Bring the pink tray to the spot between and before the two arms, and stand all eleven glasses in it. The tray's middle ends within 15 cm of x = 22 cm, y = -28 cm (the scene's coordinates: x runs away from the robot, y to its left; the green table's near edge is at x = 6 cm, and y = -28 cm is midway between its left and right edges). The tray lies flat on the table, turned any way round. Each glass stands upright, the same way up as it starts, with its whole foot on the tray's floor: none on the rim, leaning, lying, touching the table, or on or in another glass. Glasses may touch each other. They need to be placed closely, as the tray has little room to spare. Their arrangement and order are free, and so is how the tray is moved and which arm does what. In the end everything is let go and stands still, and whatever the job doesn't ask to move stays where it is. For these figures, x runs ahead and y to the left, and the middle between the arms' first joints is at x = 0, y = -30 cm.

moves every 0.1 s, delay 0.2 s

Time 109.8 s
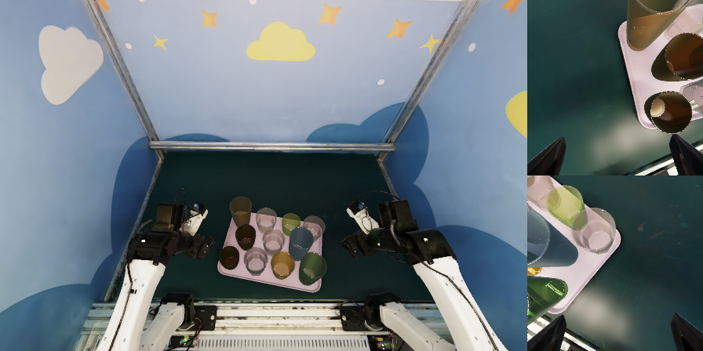C550 R580671327478586546589498546096 L452676329522587544590499456097

L497496505502498501500
L497496505503499501500
L498496505
L500496504
L500496504
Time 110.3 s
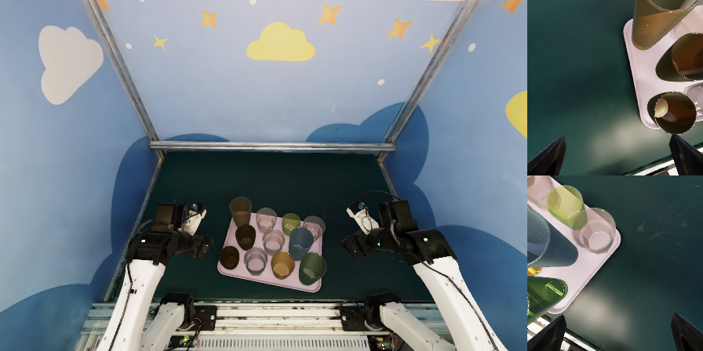C550 R580671327478586546589498546096 L451677329520587545591500459097

L500496504
L500497503
L501497502
L501497501
L501498501
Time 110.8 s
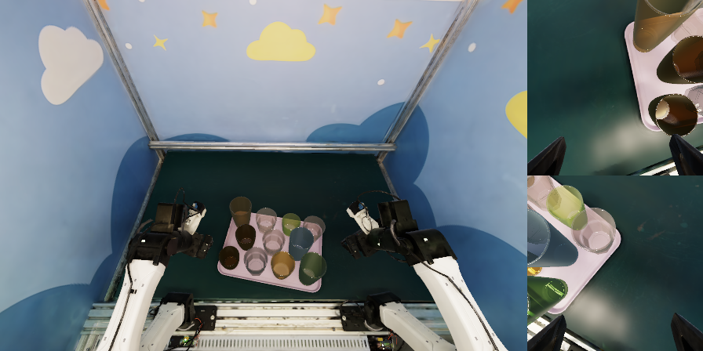C550 R580671327478586546589498546096 L451676330520587546591501459097

hold
hold
hold
hold
hold
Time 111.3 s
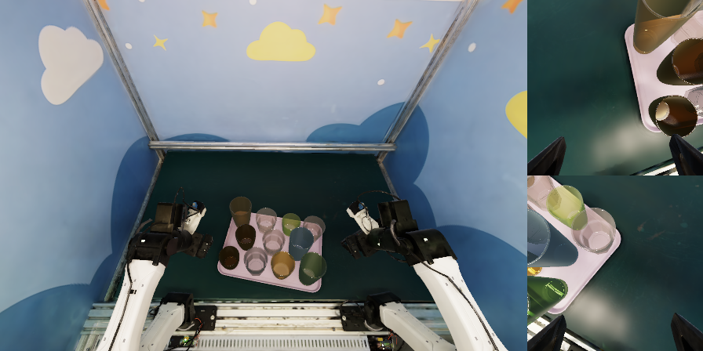C550 R580671327478586546589498546096 L451676331520586547591501459097

hold
hold
hold
hold
hold
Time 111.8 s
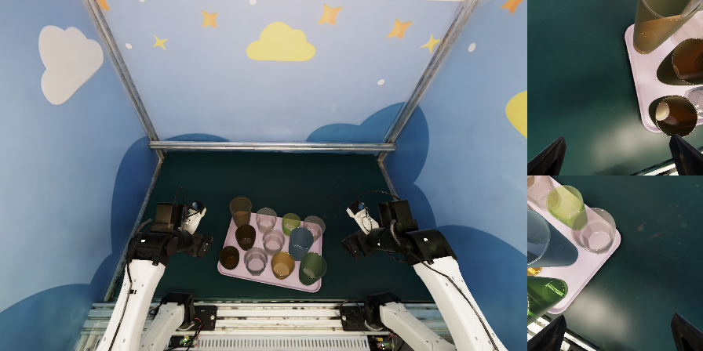C550 R580671327478586546589498546096 L451676331520586547591501459097

hold
hold
hold
hold
hold
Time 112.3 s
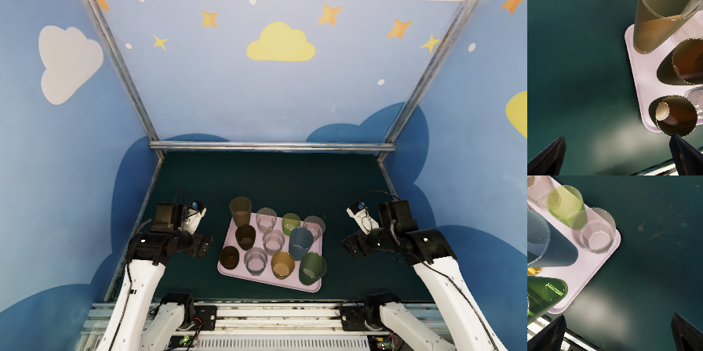C550 R580671327478586546589498546096 L451676331520586547591501459097

done
